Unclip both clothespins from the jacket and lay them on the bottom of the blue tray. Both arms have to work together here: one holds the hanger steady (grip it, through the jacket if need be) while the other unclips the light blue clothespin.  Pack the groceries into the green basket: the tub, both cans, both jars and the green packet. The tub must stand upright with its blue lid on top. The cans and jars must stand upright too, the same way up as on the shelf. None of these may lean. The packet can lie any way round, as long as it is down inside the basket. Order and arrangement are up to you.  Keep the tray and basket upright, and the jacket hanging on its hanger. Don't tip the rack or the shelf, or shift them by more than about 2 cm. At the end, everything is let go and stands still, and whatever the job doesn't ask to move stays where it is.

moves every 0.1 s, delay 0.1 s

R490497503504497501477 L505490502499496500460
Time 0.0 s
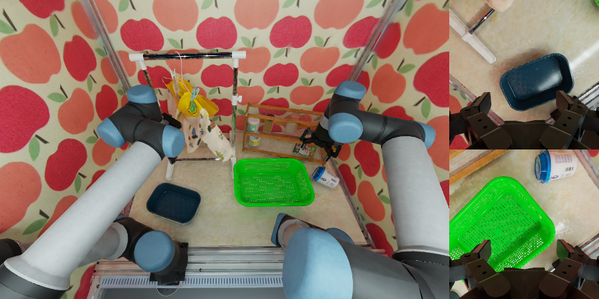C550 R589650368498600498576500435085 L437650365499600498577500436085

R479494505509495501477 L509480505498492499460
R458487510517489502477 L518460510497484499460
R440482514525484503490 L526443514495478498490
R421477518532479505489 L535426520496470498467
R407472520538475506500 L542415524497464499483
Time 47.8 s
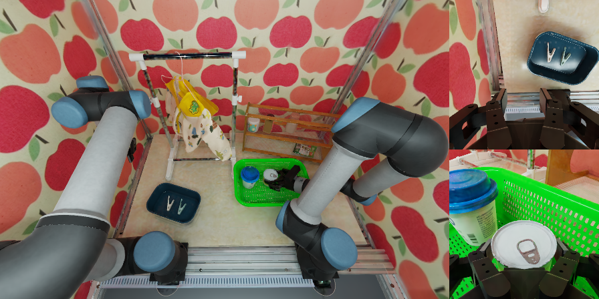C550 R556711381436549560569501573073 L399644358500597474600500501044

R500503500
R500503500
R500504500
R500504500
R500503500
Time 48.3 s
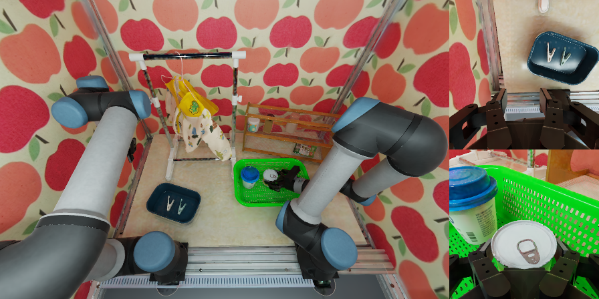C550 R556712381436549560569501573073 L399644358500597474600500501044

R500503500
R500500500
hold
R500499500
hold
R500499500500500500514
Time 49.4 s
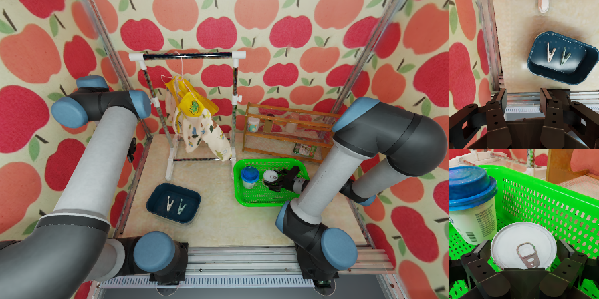C550 R556712381436548560569501573085 L399644358500597474600500501044

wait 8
R500489500
R500479500
R500463500
R500451500
R503436504500502499473
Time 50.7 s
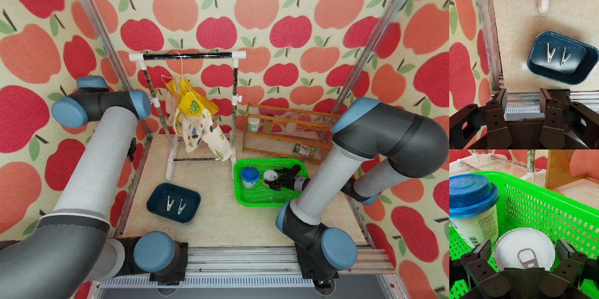C550 R556708381436548560569501573085 L399644358500597474600500501044

R506426508500505498473
R516428525499515494473
R516442526499516494490
R525445542498525491486
R531448556499534490500
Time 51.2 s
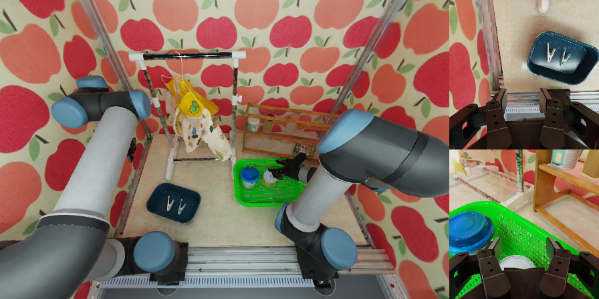C550 R559689385443552564575499567058 L399644358500597474600500501044

R537447569499542488500
R528446575504548491500
R517445577509552495500
R495449569516550501500
R475455560521547506500
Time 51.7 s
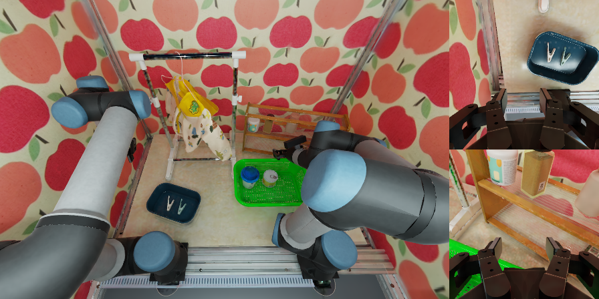C550 R567679402476559577593491536058 L399644358500597474600500501044

R463463548523540509500
R457471537524535510500
R461478527520527509500
R467484520517521508500
R476490512511513506500
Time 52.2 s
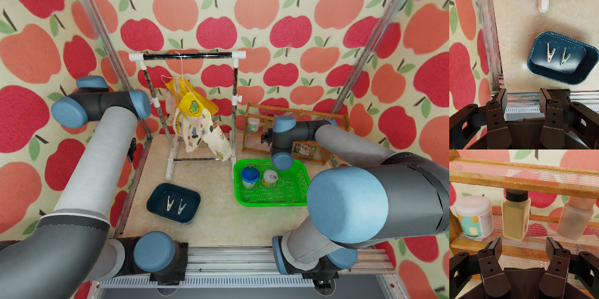C550 R559667418513539591599495488058 L399644358500597474600500501044

R485494507507508504500
R491496504504504502500
R495498503
R497498502
R498498502
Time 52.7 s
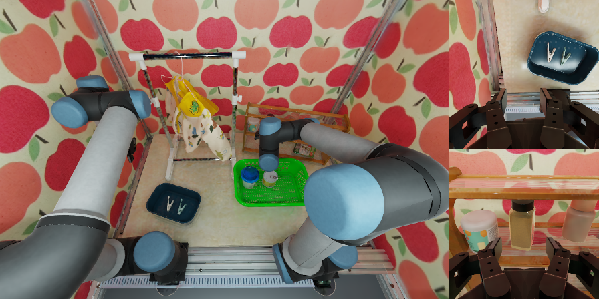C550 R555666421520533592598500479058 L399644358500597474600500501044

R498498501
R498499501
R498499501
R498499501
R499499501
R499499501
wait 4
R500501510
R502504519500501500500
R505506531
R508507539500502500500
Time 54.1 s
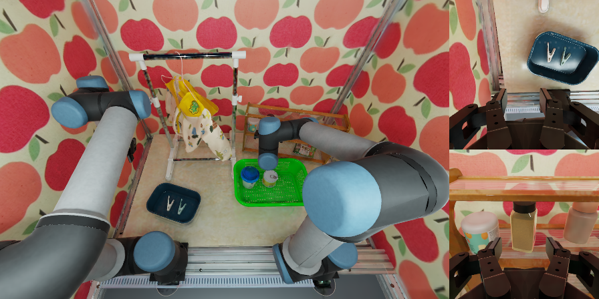C550 R554666423521532592598500478058 L399644358500597474600500501044

R510506543
R511505544
R510503540
R510502536
R509502531
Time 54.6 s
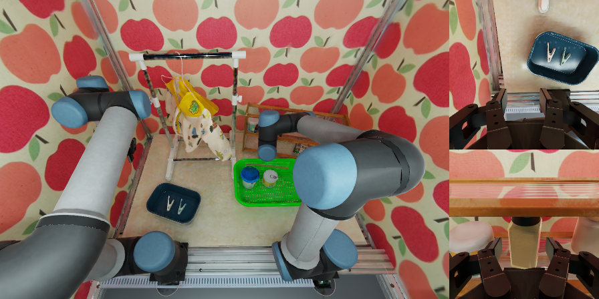C550 R557667435522532592597500477058 L399644358500597474600500501044

R508501527
R506501519
R504501512
R503501507
R502501503
